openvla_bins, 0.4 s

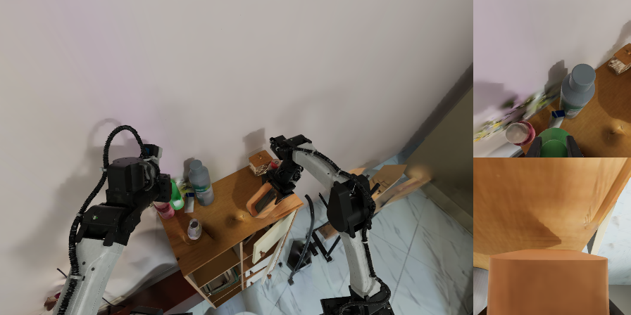R 131 144 868, -34 77 54, 57 63 -53, 70. L -210 58 657, 11 -26 96, 99 7 -9, 19. Camera 866, -3 -63 -78

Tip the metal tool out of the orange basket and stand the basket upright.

111 128 122 162 149 89 76 128 128 128 128 128 128 0
